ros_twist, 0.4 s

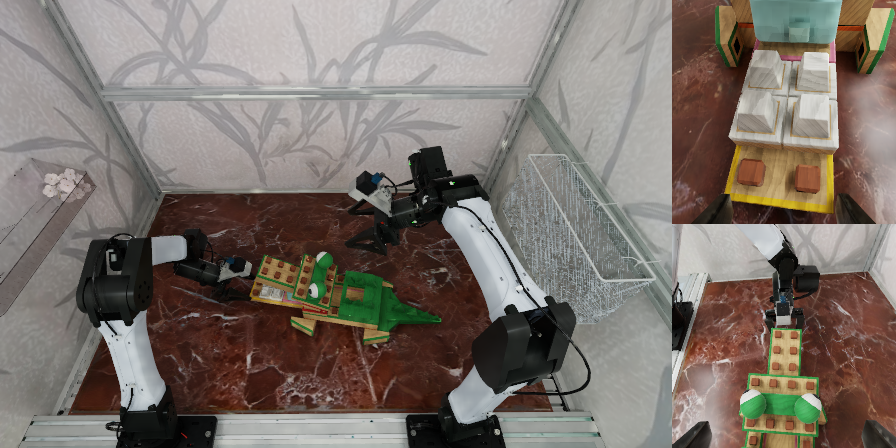R 318 -90 333, 8 88 -46, 100 -10 -1, 83. L 345 183 40, -3 -81 -58, -100 6 -4, 59. Camera -130 -57 876, 64 0 -77, 0 -100 -1

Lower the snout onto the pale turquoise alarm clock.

right_twist: {linear: {x: -0.001, y: 0.001, z: 0.001}, angular: {x: 0.00, y: 0.00, z: 0.00}}
right_gripper: {position: 0.083}
left_twist: {linear: {x: -0.007, y: -0.037, z: 0.132}, angular: {x: -0.01, y: 0.01, z: -0.02}}
left_gripper: {position: 0.057}
